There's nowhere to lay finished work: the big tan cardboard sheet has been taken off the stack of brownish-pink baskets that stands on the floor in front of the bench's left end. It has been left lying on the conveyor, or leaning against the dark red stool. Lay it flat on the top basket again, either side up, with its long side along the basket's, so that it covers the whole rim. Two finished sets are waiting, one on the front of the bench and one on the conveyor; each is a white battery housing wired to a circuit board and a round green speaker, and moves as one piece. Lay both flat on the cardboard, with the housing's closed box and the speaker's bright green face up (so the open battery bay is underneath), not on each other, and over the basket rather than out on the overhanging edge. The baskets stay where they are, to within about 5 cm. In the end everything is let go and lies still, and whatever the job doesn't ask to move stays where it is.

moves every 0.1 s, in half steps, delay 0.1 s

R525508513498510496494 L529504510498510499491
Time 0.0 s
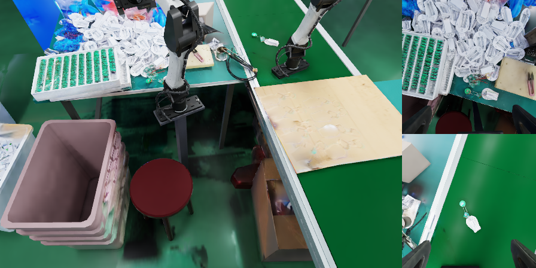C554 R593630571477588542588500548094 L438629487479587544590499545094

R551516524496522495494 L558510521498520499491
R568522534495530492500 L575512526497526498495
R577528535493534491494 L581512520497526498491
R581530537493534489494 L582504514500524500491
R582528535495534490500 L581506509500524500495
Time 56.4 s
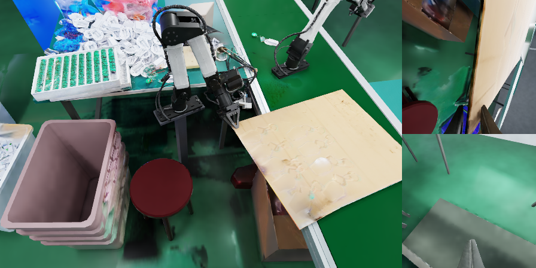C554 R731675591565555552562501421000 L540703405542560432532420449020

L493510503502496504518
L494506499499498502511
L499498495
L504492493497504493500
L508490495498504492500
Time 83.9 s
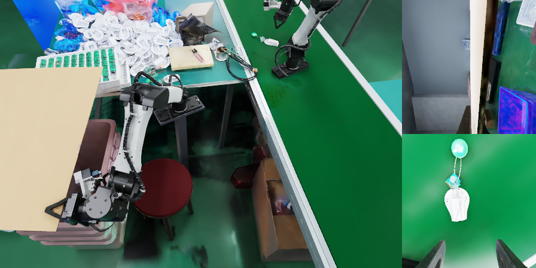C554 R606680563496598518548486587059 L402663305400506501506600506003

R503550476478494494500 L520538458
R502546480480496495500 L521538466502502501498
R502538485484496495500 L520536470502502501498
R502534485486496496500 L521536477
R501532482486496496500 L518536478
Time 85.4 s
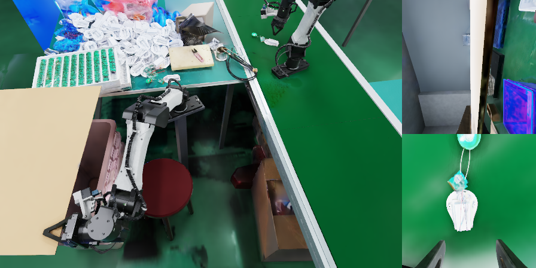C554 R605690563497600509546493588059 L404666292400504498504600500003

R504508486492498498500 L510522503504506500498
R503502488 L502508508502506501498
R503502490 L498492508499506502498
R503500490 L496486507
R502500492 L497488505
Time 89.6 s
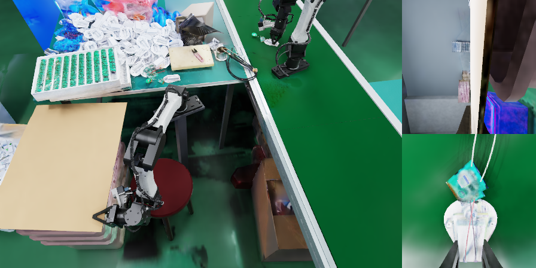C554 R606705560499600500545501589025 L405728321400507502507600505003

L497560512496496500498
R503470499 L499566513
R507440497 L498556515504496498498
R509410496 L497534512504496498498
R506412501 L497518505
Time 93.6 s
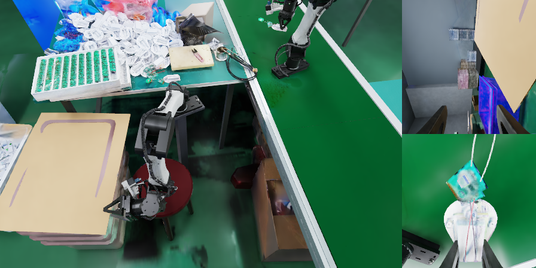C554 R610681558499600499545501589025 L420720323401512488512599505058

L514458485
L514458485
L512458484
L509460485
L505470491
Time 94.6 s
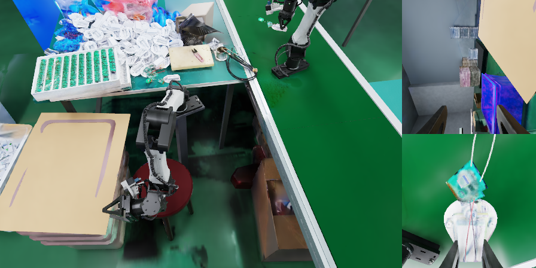C554 R610681558499600499545501589025 L422714320402512486511599503058

L500502504
L500502504
L500502504
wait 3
L473494507514500499500
L443486513526500495500
L436480510532498493500
L417470511537498489500
L414464507540494487500
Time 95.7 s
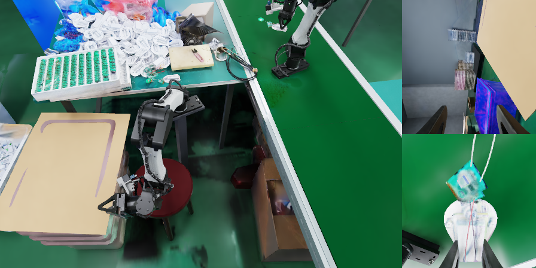C554 R610681558499600499545501589025 L416714324401514491513598513058

L428474504540490487500
L428478511543488483500
L428482515546488481500
L434482517544488482500
L432478524542488481500
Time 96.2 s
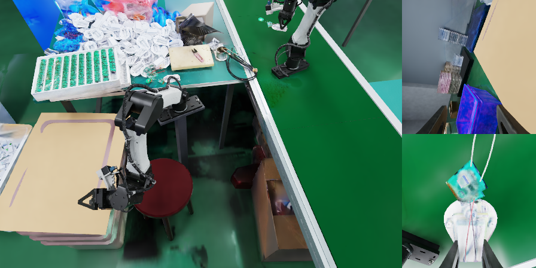C554 R610681558499600499545501589025 L401709329403523496520592534058

L431478529541488478500
L443480524535488481500
L443478533534488478500
L442478538535486477500
L443476541535486477500
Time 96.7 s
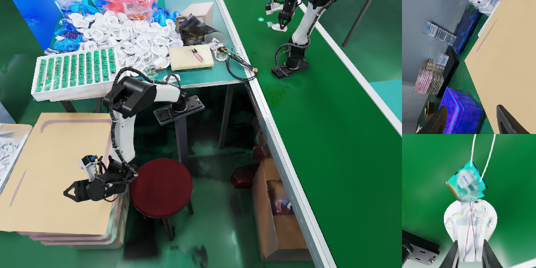C554 R610681558499600499545501589025 L389705337406534501529579553058

L444474550533488476500
L448474555533486473500
L454476554531486472500
L459474561530486469500
L463474566530484469500
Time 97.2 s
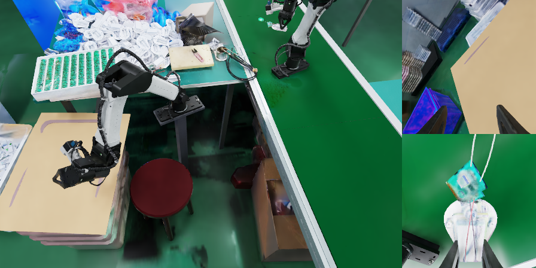C554 R610681558499600499545501589025 L379701350412546507539563568058

L468474558526484472500
L473472561522484471500
L480472565521484468500
L480470572521484468500
L486472550514486476500
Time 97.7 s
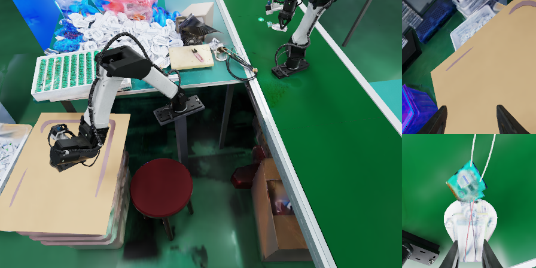C554 R610681558499600499545501589025 L373698365421560513546543578058

L493472551513486475505
L498472555512484472505
L499466567511484469500
L495464555507486476500
L502464555505486475500
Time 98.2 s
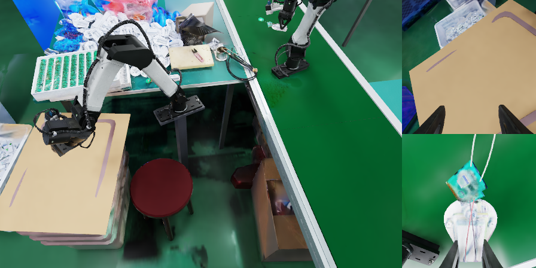C554 R610681558499600500545501589025 L372694379431570518549527583063

L511468556505484473500
L515464565505484468500
L508462556503486476500
L517460554501486475500
L524458549497484475500
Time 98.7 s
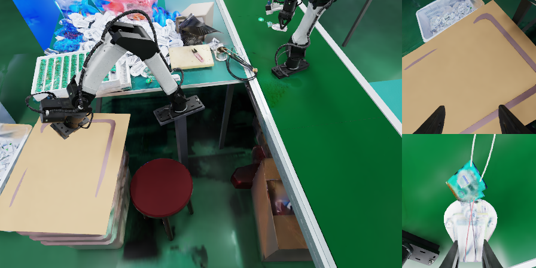C554 R610681558499600500545501589025 L375691393443580520550513586063

L530454560496484472500
L521454550494486478500
L529456545493486477500
L538458541492484474500
L545452550490484473500
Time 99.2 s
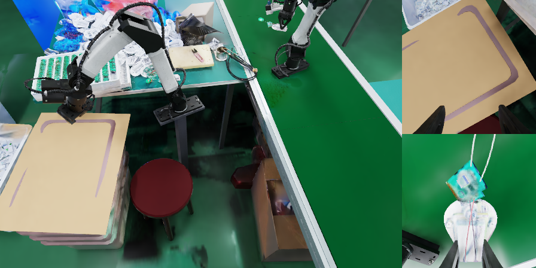C554 R610681558499600500545501589025 L382687406456588519548504588063

L535454539489486479500
L541452536486486480500
L548454533485484479500
L558450539484486476500
L559446545485486479500
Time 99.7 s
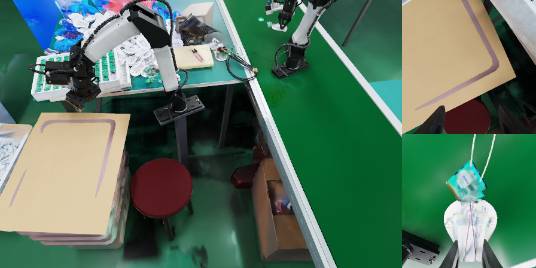C554 R610681558499600500545501589025 L390681417469594515545500589063

L562446544484484481500
L562446544484482481500
L546456528485484486500
L544456528487482490500
L545456534488480493500
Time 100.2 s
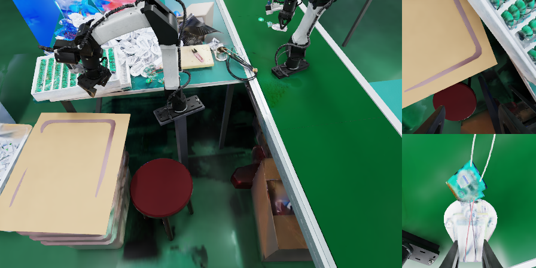C554 R610681558499600500545501589025 L401675428481598510541499591063

L549450550490482494500
L542454539490482497500
L539456540492480498500
L537458543493478500500
L539454556496478502500
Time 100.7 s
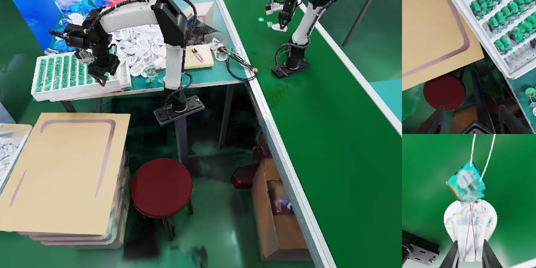C554 R610681558499600500545501589025 L410669440485599509536497593063

L525458536495480504500
L526458534499478506500
L529458541500476507500
L539454556502478508500
L532458545502478508500
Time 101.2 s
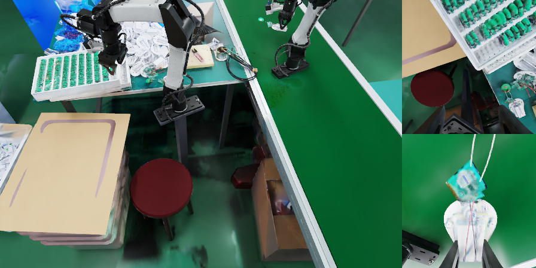C554 R610681558499600500545501589025 L418665452485598511530494595063

L536460538504476505500
L537460539506474506500
L548456548509474505500
L538458537508476507500
L544460531509474505500
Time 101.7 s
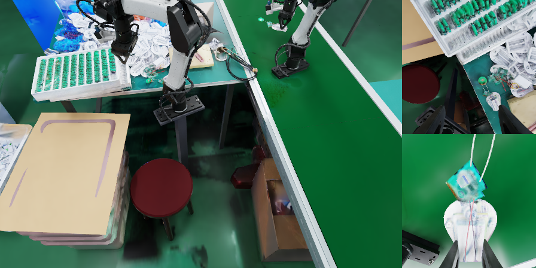C554 R610681558499600500545501589025 L428660463485597516522488597063

L549460532510474503500
L561458539511474502500
L546462525508476502500
L547470523509474501500
L552476526510472499500
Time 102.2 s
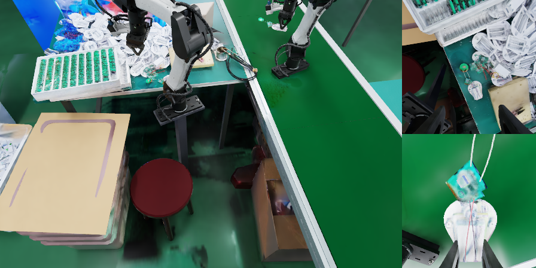C554 R610681558499600500545501589025 L440656471486597521513480597063

L567480533511472497500
L544486520507474500500
L540508510500472496500
L543532510497472493500
L555544517496474491500
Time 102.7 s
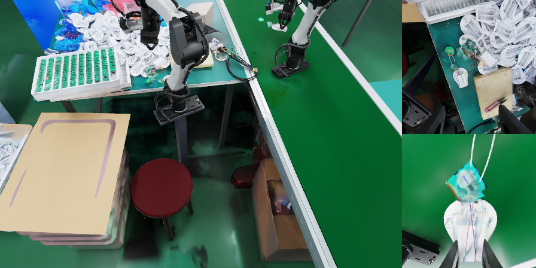C554 R610681558499600500545501589025 L453655477490596526503474597063

L535530516499476497500
L519534519499474502500
L514546520498476503500
L521564520493478500500
L510552518495480504500
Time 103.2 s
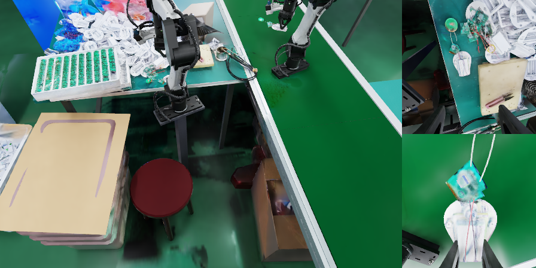C554 R610681558499600500545501589025 L464665479498598520493480598063

L504558521492482505500
L503568523492484505500
L504576521488486504500
L502564520491488507500
L497552521493490508500
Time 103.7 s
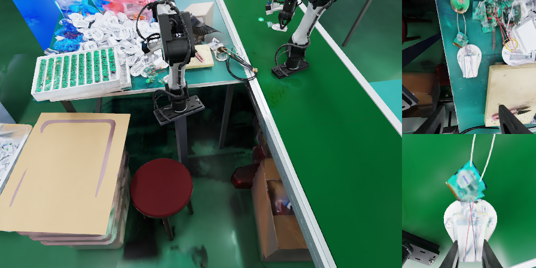C554 R610681558499600500545501589025 L470679480502599512486489598063

L494546517495492509500
L492542514492492509500
L494538510494494510500
L492530509495496509500
L491526507495496509500
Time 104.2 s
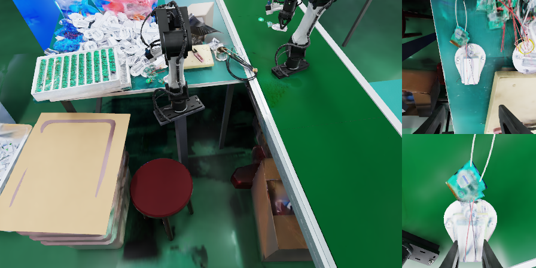C554 R610681558499600500545501589025 L472687482503600508483493598063

L490524505494496510500
L491524504494496510500
L492524502494498510500
L492522502494498510500
L489516503495498509500
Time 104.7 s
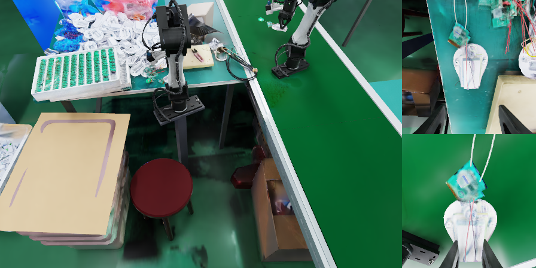C554 R610681558499600500545501589025 L472691482504600506482494598063

L489512503495498509500
L488508500497498510500
L488508500497498510500
L489508498495498509500
L488506497495498509500
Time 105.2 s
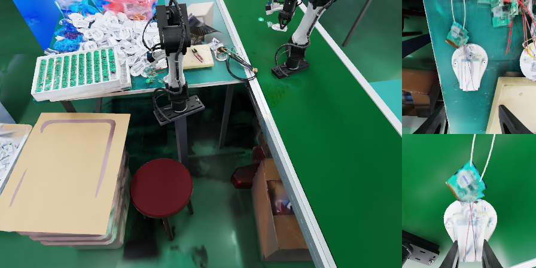C554 R610681558499600500545501589025 L472692483504600506481494598063

L489506498495498509500
L491502499498500508500
L493500500499500506500
L496500500
hold
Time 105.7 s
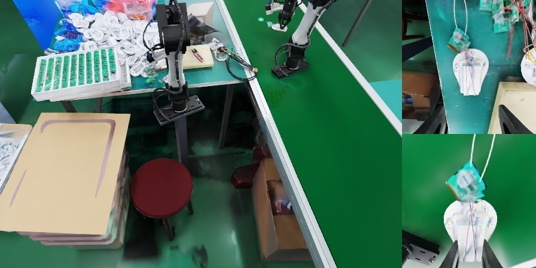C554 R610681558499600500545501589025 L471693482500600504481496598063

hold
hold
hold
L501526503494502499488
L500552507489502498488
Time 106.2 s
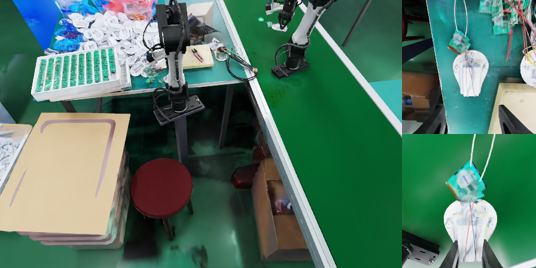C554 R610681558499600500545501589025 L471693482499600504481496598060

L501570505489502498492
L500572504
L499544506
L498518511506502501500
L497502512507502500494
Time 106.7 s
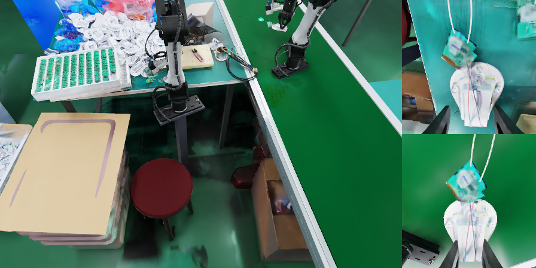C554 R610681558499600500545501589025 L471704482500600497481503598050

L499500506504502500494
hold
hold
L500500496
L500500496
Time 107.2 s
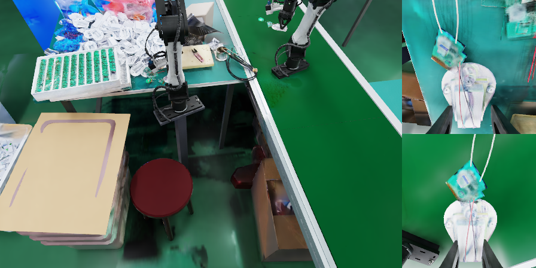C554 R610681558499600500545501589025 L471705483500600499481501598045

L501498498500502500495
L500498500500502500495
hold
hold
hold
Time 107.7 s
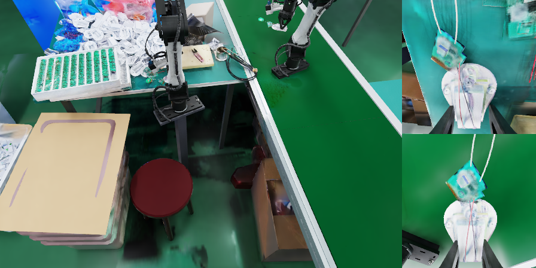C554 R610681558499600500545501589025 L471705483500600499482501598040

hold
L499498497498500499460
L499498497498500499460
L499500497498500499475
L501500498498500499475
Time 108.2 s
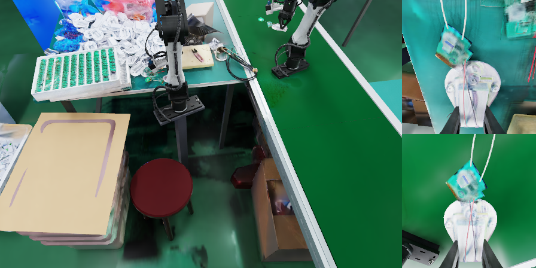C554 R610681558499600500545501589025 L471705483500600499483501598026

L501500498498498499475
L499462497
L496424495500496500490
L490388501506492501490
L484370504511490502490
L475374495509484501490
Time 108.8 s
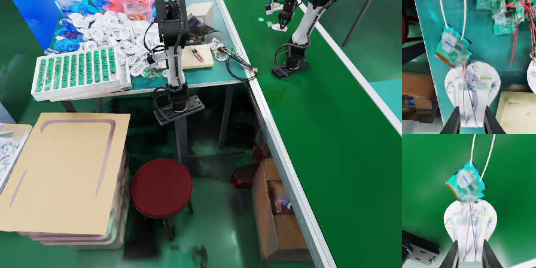C554 R610681558499600500545501589025 L470694484499600502482498598026

L470382484504482500490
L468384483504480500490
L469382486506482501490
L481416489504488500490
L493454489501492498490
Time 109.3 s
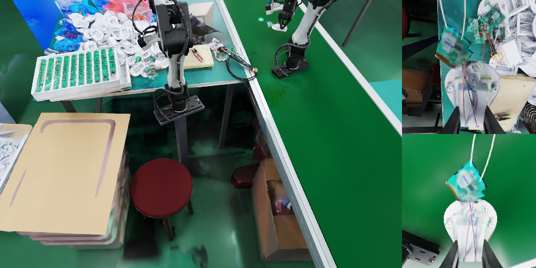C554 R610681558499600500545501589025 L464671485497600509471490595026

L500484488
L498490496
L498490503
L496490507
L497490510
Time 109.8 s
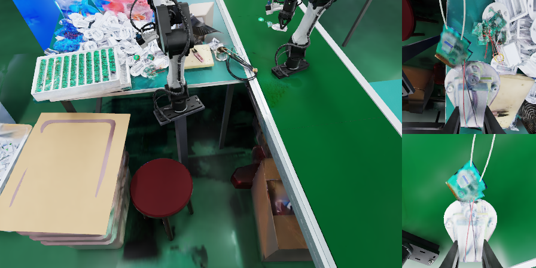C554 R610681558499600500545501589025 L463669482498600507470493595026

L498490508
L500494507
L501498503
hold
hold
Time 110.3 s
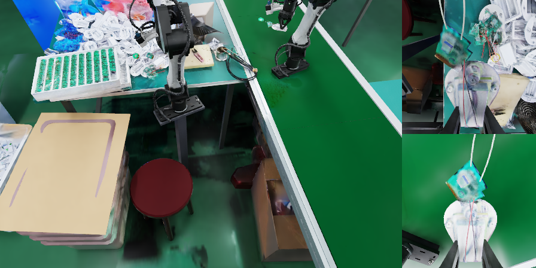C554 R610681558499600500545501589025 L463667483497600508469491595026

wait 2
R467472497508498502490 L483460490514502508490
R434446493516494505490 L463418476527504516490
R409420485521494508490 L443400463531508523490
R402408474521498512490 L433404455526512527490
R420422462511504513490 L431452456506516522490
R435436452506508513490 L428490464491520515490
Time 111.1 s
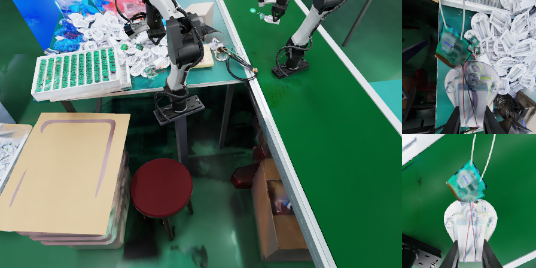C554 R596669557494599514536489593025 L453652478486596526467471590026

R447448452502510513490 L429508471486522512490
R452448448501508514490 L427516475485522510490
R455444450502506515490 L423520473485522510490
R456444448502506515490 L420524473485522510490
R468460460500506512490 L439518489490520508490
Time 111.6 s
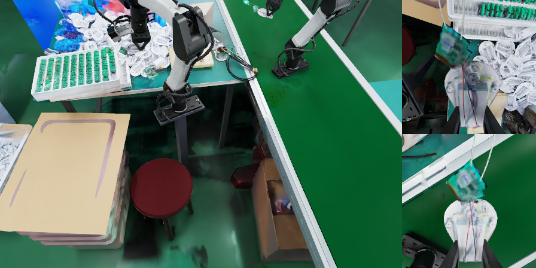C554 R584657549486597520535487593025 L439653468482597517471478593026

R472462458499506513490 L437518485492522509490
R475462452498504515490 L430518477492520509490
R466452444500502519490 L418524465490518508490
R475460457500502516490 L435520480493518508490
R469466463496502514490 L437520476493518508490
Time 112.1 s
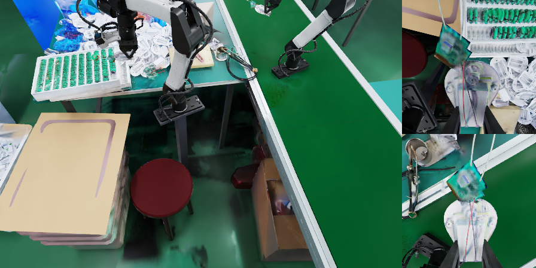C554 R578649540477595521533487593025 L429657460483598510475486596026

R462474463496500511490 L436520466493518508490
R450470456495496513490 L428526450491516507490
R458478468496498511490 L441522467492516505490
R453488477493500508490 L444524464492518505490
R442496477492496505490 L445524455492520505490
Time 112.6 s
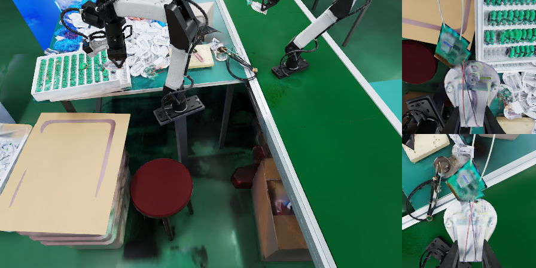C554 R571643532469593519529490595025 L420661450485599506478491597026

R424496471492492505490 L439528438492516505490
R439496482494496506490 L450524456492516505490
R431496482498496508490 L451526457493518503490
R422496479497494510490 L449528449493518503490
R405498469497490510490 L444532429492516502490
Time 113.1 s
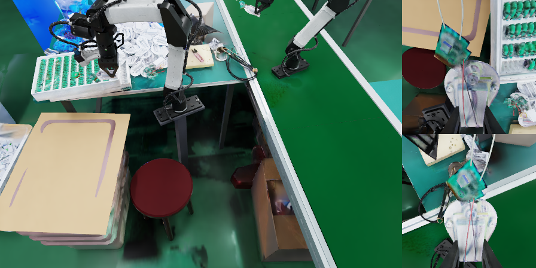C554 R562644525469594512521494598025 L414665439487599503482495598026

R423498484498496511490 L453524451493514503490
R425500478498496511490 L444520457495516504490
R421500469498494511490 L434520454495516504490
R409502457498490511490 L425526439493514503490
R407508453497490510490 L420534438495514501490
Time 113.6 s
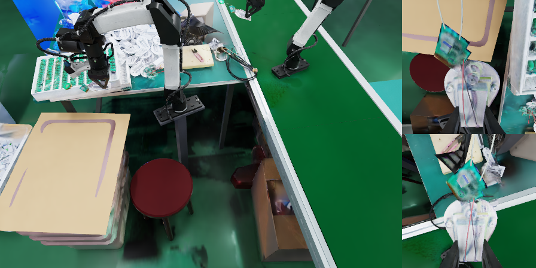C554 R550645518467594507512497599025 L408669428490600500485498599026

R412508452497492510490 L417534443495514501490
R414506449497492510490 L412534445496514502490
R431502463498496511490 L432526462495512504490
R435506461498496511490 L436532459496512502490
R433508455497496510490 L438538456497512501490
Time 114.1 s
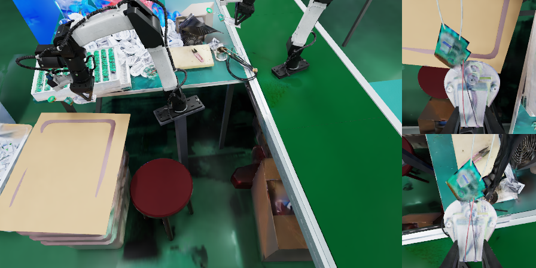C554 R539647507467594501502499600025 L395674417492600500488499599026

R426512441498494508490 L427546442496510500490
R435510457498496508490 L447544456497508498490
R434516463499498506490 L450546456498510499490
R432520466498500503490 L447548452497510501490
R420526459498498503490 L439556438497510501490
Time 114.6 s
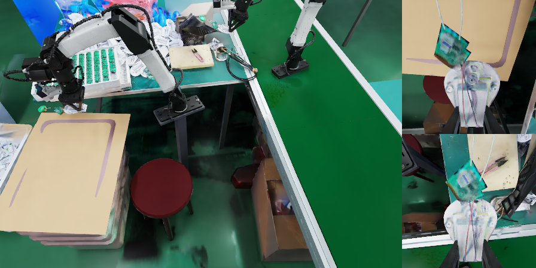C554 R531650498467595498495501600025 L386679409494600499490500599026

R434522465 L455552454498508499490
R434530474499500502490 L458556454498510499490
R429534478499502497490 L457558451498510499490
R417544476500502496490 L451566438498510499490
R435542480 L464562451499508497490
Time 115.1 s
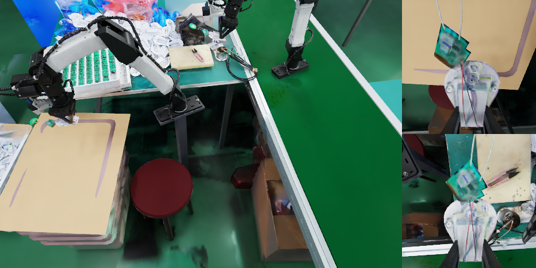C554 R521656493471596496493501600025 L379687398495600499491500600026

R442548484501502494490 L470566452499508497490
R438550486501504494490 L470568452499510497490
R428560485502502492490 L463576441498510499490
R447558487501502491490 L472568453499508497490
R454564487502502489490 L479572453499508497490
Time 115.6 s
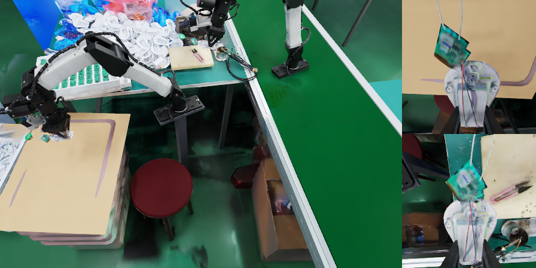C554 R510664490477597497492502600025 L374696388497600500492500600026

R454564487502502489490 L482574452499508497490
R446572484502502489490 L479582441499508497490
R462566486502502489490 L484574453499508497490
R472572488502502485490 L490580454499508497490
R471572490502502485490 L493584456499510497490
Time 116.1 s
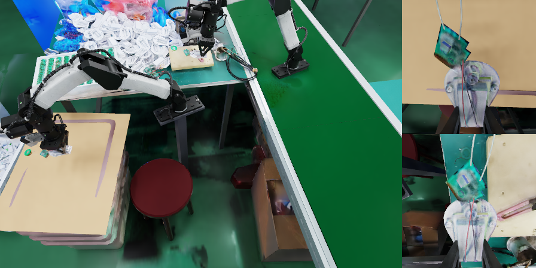C554 R503675488483598497492501600025 L372706378499600501493499600026

R467582489503502483490 L488592446498510499490
R482572491503502483490 L492580458499508497490
R495578492503502479490 L497588466499508497490
R497578493503502479490 L498592473499508497490
R494576494502504480490 L492592474498508499490
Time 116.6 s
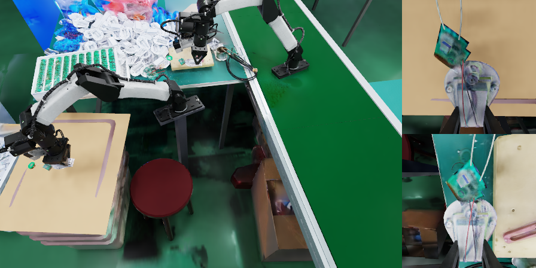C554 R497685487489599498491501600025 L372717370501600501494499600026

R499586495503504479490 L494604478498506499490
R505590496503502479490 L499610483498506499490
R507584497503502483490 L497604489498506499490
R509580496504502486490 L497598493497506501490
R507560497503502490490 L496574495
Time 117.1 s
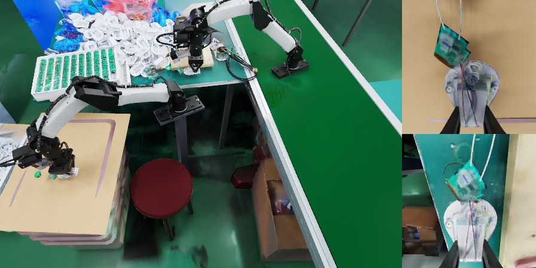C554 R495697487497600499492501600025 L372732368501600502495498600026

R507552497502502492490 L496552495
R508548498502502492490 L499540497
R510548499502502492490 L504538500
R511548497503502490522 L506538501499504497527
R511546497502502492522 L508538502500504496527
